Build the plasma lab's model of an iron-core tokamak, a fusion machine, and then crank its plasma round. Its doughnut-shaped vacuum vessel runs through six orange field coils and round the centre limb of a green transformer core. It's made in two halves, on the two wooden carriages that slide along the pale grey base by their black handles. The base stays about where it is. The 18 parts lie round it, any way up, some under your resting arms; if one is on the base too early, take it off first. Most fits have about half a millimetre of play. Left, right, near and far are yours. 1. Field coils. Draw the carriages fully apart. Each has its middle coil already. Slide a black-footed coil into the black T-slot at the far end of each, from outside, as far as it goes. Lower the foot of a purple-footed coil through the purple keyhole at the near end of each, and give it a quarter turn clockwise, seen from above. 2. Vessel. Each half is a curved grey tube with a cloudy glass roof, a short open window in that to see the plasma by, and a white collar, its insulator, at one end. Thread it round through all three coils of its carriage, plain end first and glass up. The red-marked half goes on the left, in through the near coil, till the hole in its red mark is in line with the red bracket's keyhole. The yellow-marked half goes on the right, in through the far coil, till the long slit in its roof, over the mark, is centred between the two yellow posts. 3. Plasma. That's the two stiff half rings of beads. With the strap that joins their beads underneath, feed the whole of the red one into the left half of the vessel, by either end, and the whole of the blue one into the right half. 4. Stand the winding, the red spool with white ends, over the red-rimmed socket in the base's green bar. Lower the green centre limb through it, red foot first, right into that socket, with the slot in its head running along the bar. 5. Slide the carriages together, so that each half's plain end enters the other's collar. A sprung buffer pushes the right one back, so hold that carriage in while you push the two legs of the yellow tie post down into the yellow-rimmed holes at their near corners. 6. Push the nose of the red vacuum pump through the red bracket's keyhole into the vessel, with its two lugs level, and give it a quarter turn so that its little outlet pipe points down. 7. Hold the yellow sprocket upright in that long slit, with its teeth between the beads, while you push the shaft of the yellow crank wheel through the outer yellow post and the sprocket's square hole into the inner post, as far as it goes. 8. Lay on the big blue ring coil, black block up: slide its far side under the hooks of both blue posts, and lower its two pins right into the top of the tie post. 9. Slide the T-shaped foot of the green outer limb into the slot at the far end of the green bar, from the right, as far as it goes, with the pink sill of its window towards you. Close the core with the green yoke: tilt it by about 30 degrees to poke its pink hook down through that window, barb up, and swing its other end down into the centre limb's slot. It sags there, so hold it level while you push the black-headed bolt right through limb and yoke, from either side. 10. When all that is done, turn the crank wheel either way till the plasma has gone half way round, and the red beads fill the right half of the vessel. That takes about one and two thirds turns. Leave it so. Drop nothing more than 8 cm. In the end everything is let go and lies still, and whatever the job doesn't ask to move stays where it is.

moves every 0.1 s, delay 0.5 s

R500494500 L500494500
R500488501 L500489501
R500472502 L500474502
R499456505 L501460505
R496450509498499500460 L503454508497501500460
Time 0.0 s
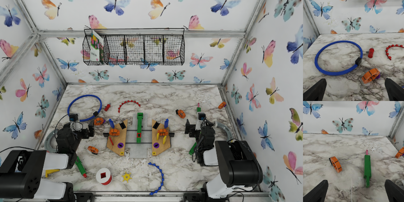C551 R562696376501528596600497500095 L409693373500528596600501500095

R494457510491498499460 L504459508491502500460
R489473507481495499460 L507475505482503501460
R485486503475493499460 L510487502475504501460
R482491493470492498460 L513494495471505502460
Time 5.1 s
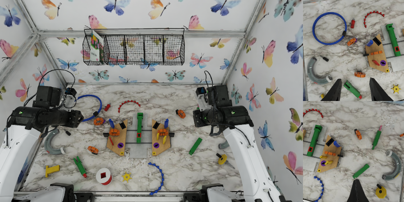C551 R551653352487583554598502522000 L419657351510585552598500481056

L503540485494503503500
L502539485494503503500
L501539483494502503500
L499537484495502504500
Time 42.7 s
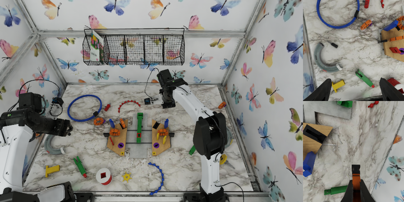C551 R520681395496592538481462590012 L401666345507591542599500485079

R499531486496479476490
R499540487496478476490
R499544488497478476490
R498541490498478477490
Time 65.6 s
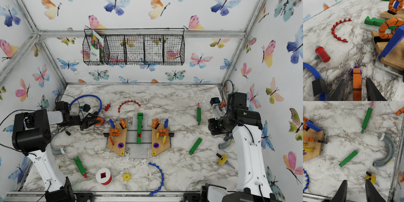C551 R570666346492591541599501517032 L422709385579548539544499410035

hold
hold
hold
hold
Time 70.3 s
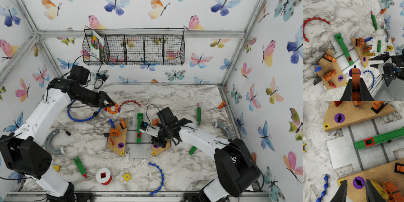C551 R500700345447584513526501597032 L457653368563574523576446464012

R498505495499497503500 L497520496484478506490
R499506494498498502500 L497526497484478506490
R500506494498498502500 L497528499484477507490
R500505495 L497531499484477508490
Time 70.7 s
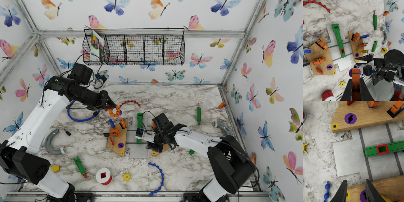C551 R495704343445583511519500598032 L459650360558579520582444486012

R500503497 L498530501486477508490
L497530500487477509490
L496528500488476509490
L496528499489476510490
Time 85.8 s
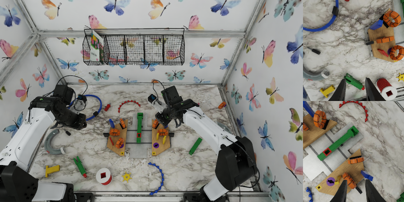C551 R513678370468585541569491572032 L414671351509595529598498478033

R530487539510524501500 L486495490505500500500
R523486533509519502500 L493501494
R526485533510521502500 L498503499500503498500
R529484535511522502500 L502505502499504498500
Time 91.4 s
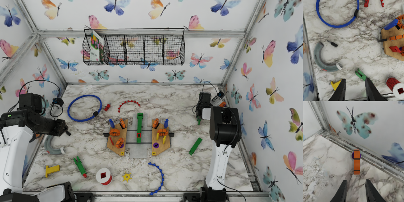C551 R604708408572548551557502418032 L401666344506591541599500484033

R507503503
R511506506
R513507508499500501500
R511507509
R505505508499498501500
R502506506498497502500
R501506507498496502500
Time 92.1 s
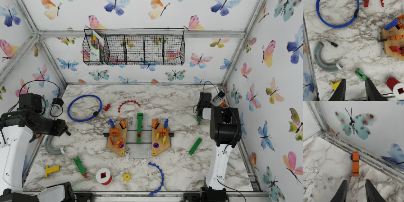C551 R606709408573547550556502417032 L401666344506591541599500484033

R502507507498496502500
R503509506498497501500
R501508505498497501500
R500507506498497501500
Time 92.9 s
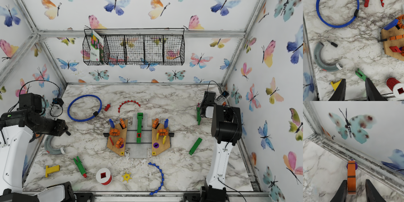C551 R612712411574547548554501416032 L401666344506591541599500484033

R496503504499497501500
R496504503499497501500
R495505502499497501500
R496504502499497501500
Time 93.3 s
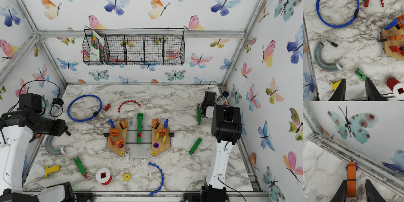C551 R613712412574547548554501416032 L401666344506591541599500484033

R497502501
R498502501
hold
hold
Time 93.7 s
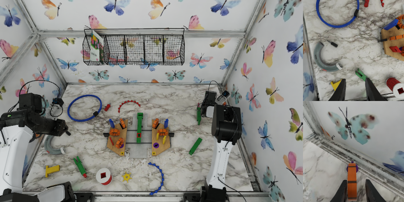C551 R613712412574548548554501416032 L401666344506591541599500484033

hold
R500501499500500500468
R500501499500500500468
R500501499500500500487
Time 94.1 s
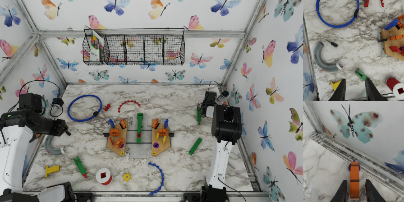C551 R613713413572548550556501417032 L401666344506591541599500484033

R500501499500500500489
R500501499500500500489
R500501499500500500489
hold
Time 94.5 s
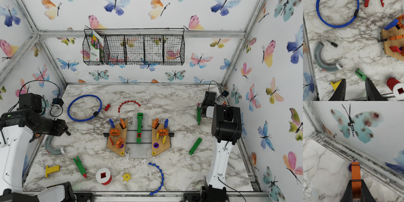C551 R613713413572549550556501417013 L401666344506591541599500484033

hold
hold
hold
R500499499 L503504505498499501500
R500497499 L507507510497498501500
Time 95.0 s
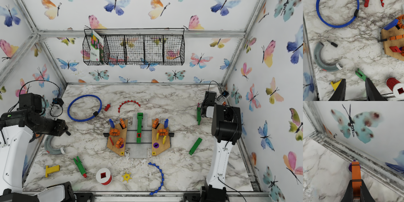C551 R613713413572548550556501417012 L401666344506591541599500484033

R500492499 L514513519495496503500
R500487499 L520518528494493505500
R500485499 L517515527496492505500
R499475501 L518513528499490507500
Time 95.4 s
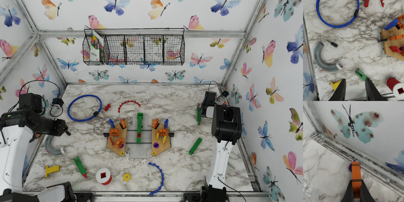C551 R613713413572548550556501417012 L401666344506591541599500485033

R498466503498499500490 L520511528501489508500
R498457505 L524512530502489509500
R498444508499498500490 L528513530503489508500
R496432511 L528510529506488508500
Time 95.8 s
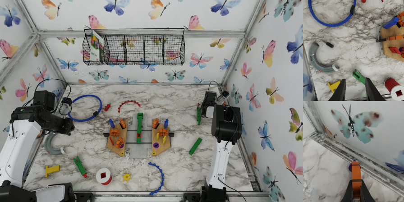C551 R613713413572548550556501417012 L409672349504594533598502483033

R495426512501497499490 L530507528508488508500
R492425509501496499490 L532506525510489508500
R489429505499495499490 L533507523511489508500
R487432501498495499490 L533507521511490507500
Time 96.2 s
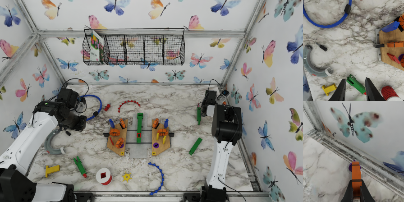C551 R613711412571551548557498418012 L417677354496595530599509487033

R489445500498496499490 L522503518510491505500
R489444497499496499490 L523503516511491504500
R488441494498496499490 L528503513512492504500
R487433493499496499490 L536506512512493505500
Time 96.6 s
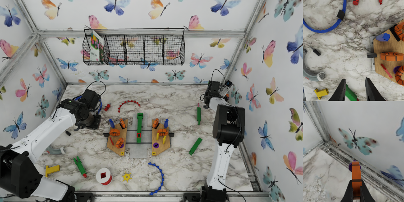C551 R612694416570551549559497419012 L430683359486593533598518492033

R488438494501496499490 L528505511510494504500
R485442492500495499490 L526504510512493503500
R482449490498493499490 L529503507514494503500
R479450490497492499490 L536505506515494503500
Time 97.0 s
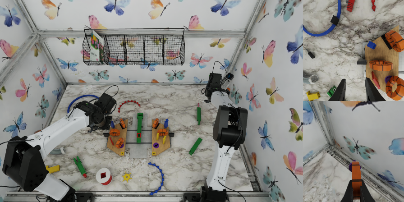C551 R611684417569553549561493421012 L438686361480590539597523498033

R473454491496489499490 L542508501515496502500
R470457492496487499490 L540508501516495501500
R468462493495486499490 L538505500517495501500
R466468494494485498490 L539505497518495500500
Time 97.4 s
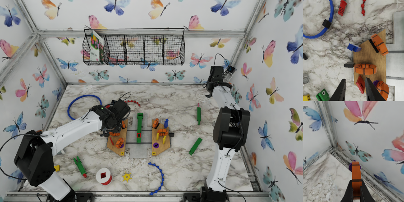C551 R608673416567554550564490424012 L449689361476586545597526502033

R465470494494484498490 L539505495518495499500
R465471493494484498490 L538505493518496498500
R465468492495484499490 L537504491518497497500
R466466491496483499490 L536504489518497496500
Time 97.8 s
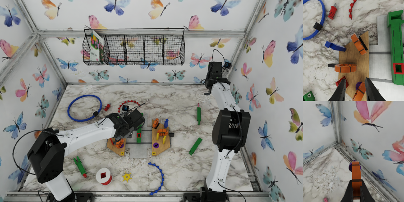C551 R600668415562558553572484433012 L463693358475581554596528503033

R466466490496483499490 L536503487518498495500
R466467489496483498490 L535504484518498494500
R465468489496483498490 L534504482519499494500
R466470489496483499490 L534504481518499493500
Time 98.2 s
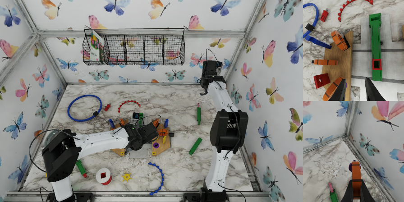C551 R591669415554564554581477447012 L475697353477573564596526505033

R466469487496483499490 L533504479518500493500
R467469486497483499490 L532503478518500492500
R467468485497483499490 L530503476518501491500
R464468483497481499490 L528503474517501491500
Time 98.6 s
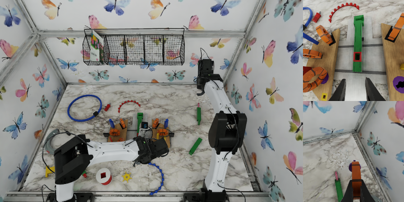C551 R581667414546569557589472463012 L487700346482565574598520506033

R462469481496480499490 L527503472517502490500
R467470482497483499490 L522502478515501491500
R465470479496481499490 L516501483513501492500
R462470477495479498490 L513500487512500493500
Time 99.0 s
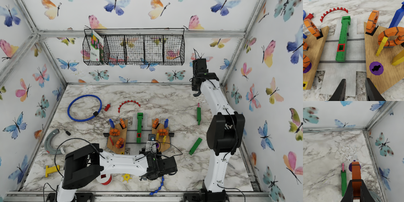C551 R572667412537573557593468481012 L498703336490556582599511504033

R461470474495477498490 L509498493510500496500
R463470474496478499490 L504499499508499498500
R469471475497481500490 L502498501506499500500
R481472480499487500490 L501498502505499501500
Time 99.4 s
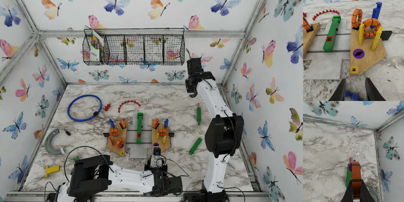C551 R563666409529577557594466498012 L505705328498549587600503501033

R484473482500489501490 L501499502505499502500
R486473483501490501490 L501499502505500502500
R485472483502491501490 L500499501504500502500
R485472484502491501490 L498500500503500502500
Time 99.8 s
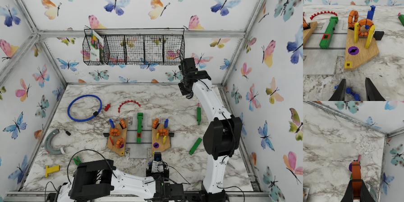C551 R552665404519582555592465520012 L507705325501545589600497500033

R486472485502492501490
R488474486502493501490
R489474486502493501490
R489474486502493502490
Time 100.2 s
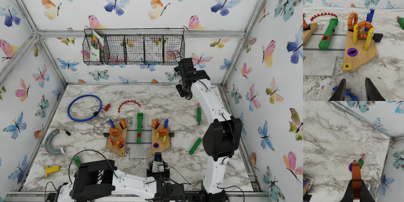C551 R548664401514584552589465531012 L508705325501543590600496501033

R491474487503495502490
R493473489504496502490
R495473490504498502490
R496474491504498502490
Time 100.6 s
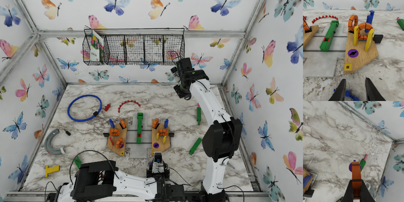C551 R544664399511585551586466538012 L507705326500540591600498501033

R496474491504498502490
R496474491505498502490
R497477492504499502490
R498484495503499502490
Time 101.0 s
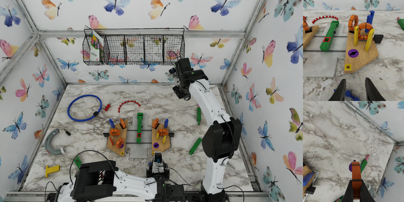C551 R543664398510586551584466541012 L507705326500540592600498501033

R500494499
R500504500
R500507501
R501506502
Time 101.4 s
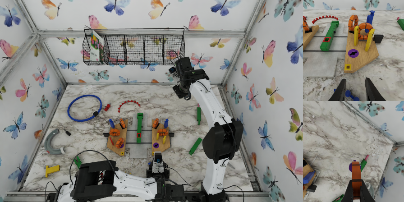C551 R542659396508584553584466542012 L507705326500540592600498501033

R501506502
R501506502
R501505502
R501505502
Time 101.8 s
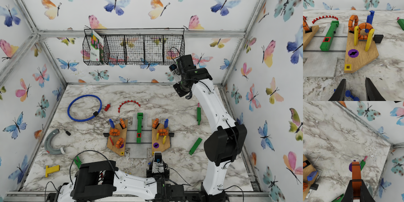C551 R542656396507583555584466542012 L507705326500540592600498501033

R501505502
R500505502
R500505501
R500504501
R500502501
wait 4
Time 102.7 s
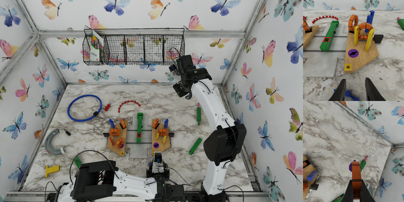C551 R542656396507584554584466542012 L507705326500540592600498501033

hold
R488499491498493499490
R476498481495485498490
R468496472493479498490
R462494463491474498490
R464489459492473498490
R467484456493473498490
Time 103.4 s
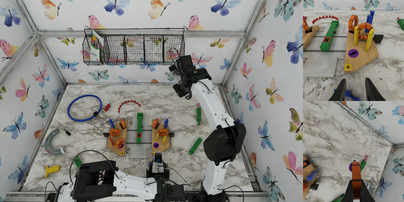C551 R542657396507584554584466543012 L507705326500540592600498501033

R469479454494473499490
R470475452495472500490
R472473450495472501490
R474474448495472501490
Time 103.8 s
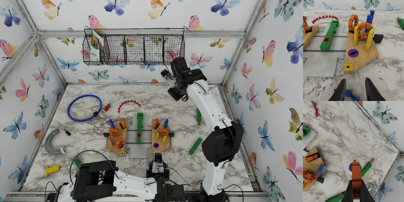C551 R533659391499588548574469560012 L507705325500541591600498501033

R483477460496480502490
R485479458496480502490
R485479456496478502490
R488480461497482502490
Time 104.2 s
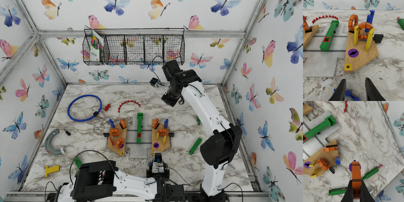C551 R521658379488592537551474582012 L507705325500541591600498501033

R486481458497480502490
R487483457497478502490
R486495460496476499490
R487508464495474496490
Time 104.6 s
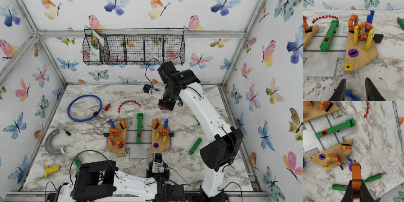C551 R516656371482594529536478591012 L507705325500541591600498501033

R492524473495476492490
R495534480495478490490
R496530487497482492490
R496531491499482492490
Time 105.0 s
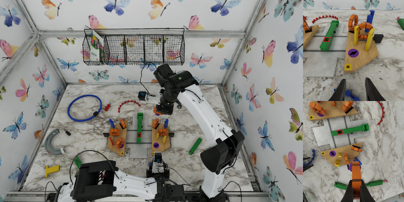C551 R510655362477595522517482597012 L507705325500541591600498501033

R497534493499482491490
R499533493499483491490
R500535491498482491490
R502537490498482490490
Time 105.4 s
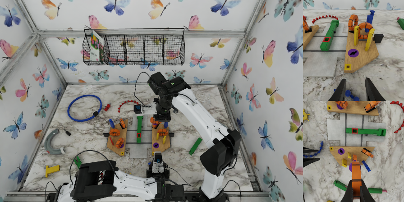C551 R507665355482598510492488599012 L507705325500541591600498501033

R502533489498483491490
R503532489497484491490
R504527489498485492490
R505525489498487492490
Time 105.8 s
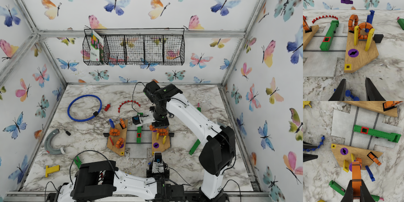C551 R506675354487599506477491597012 L507705325500541591600498501033

R504516491498490494490
R503513493498493495490
R504511493498494496490
R505511492498495496490
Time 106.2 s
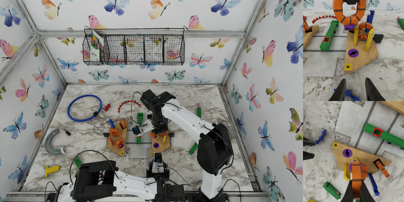C551 R507687351494600502460496592012 L507705325500541591600498501033

R505511491497496496490
R504510493498497497490
R503510493498498497490
R503509493498498497490
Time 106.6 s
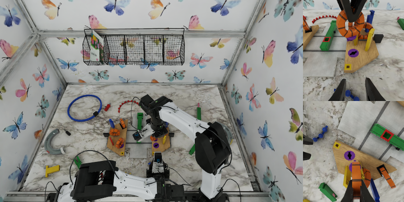C551 R507692350497600501454497589012 L507705325500541591600498501033

R503508493498499497490
R504508493498499497490
R504506493497499497490
R504504493497499497490
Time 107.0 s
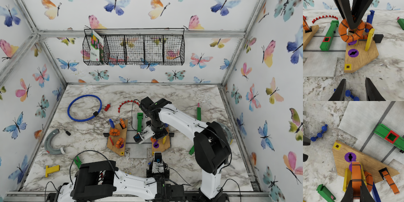C551 R507695350498600501452498588012 L507705325500541591600498501033

R504501493497499497490
R504500492497499497490
R504500492497499497490
R504500492497499497490
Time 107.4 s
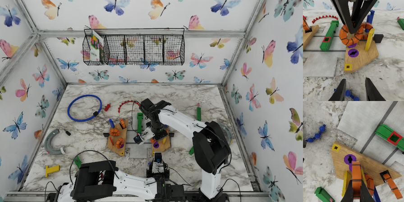C551 R507698350498600501452498587012 L507705325500541591600498501033

R505500492497499497490
R504500493498499497490
R503500495
R502500498
hold
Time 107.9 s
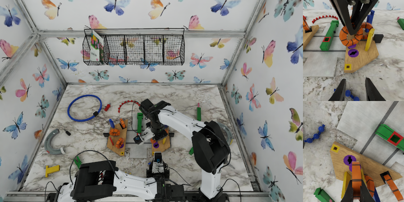C551 R507698350498600501451498587012 L507705325500541591600498501033

hold
hold
hold
hold
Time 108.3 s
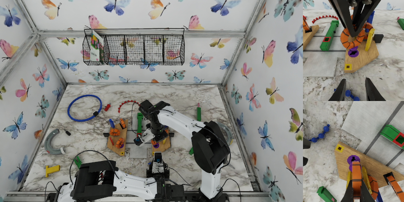C551 R508698348500600499451501587012 L507705325500541591600498501033

R500501499501500501490
R500503498502499502490
R499504498
R498502500503499503490
R496499503504500503490
R496499503503500503490
R496498502503500503490
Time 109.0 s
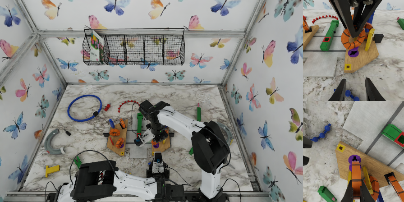C551 R508699348502600498450502587012 L507705325500541591600498501033

R496498502503500503490
R496498502503500503490
R496497502503500503490
R496498502503500503490
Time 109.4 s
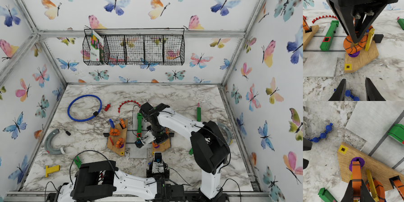C551 R509701347502600498450503587012 L507705325500541591600498501033

R496498503503500503490
R496498503502500502490
R497498502
R497498502
R497498502
R500498500
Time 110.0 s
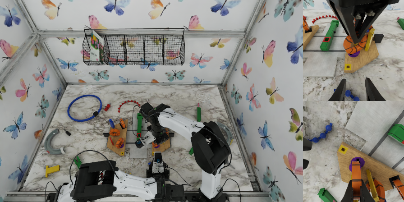C551 R509701347502600499450502587012 L507705325500541591600498501033

R502498498
R502498498
R502498498
R502498498
